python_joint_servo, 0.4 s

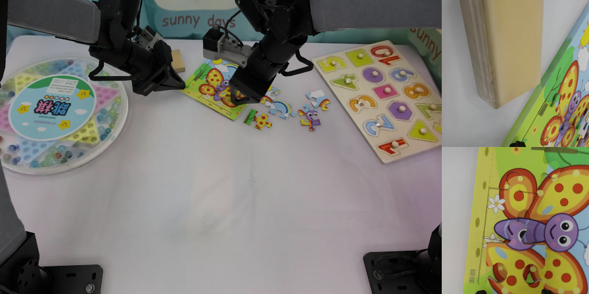R joints 34 116 84 -38 -10 -25, 355 -29 40, 15 32 -93, 87 -48 -2, 40. L joints -15 119 73 -19 38 -35, 403 96 17, 14 -66 -73, 14 -72 68, 0. Camera -61 44 533, 50 -5 -86, -5 -100 3
right.servo_j([0.599, 2.028, 1.458, -0.671, -0.173, -0.443])
right.gripper.move(0.040)
left.servo_j([-0.267, 2.082, 1.277, -0.340, 0.656, -0.613])
left.gripper.move(0.000)

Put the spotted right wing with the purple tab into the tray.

right.servo_j([0.564, 2.010, 1.446, -0.646, -0.134, -0.377])
right.gripper.move(0.036)
left.servo_j([-0.265, 2.082, 1.272, -0.347, 0.639, -0.625])
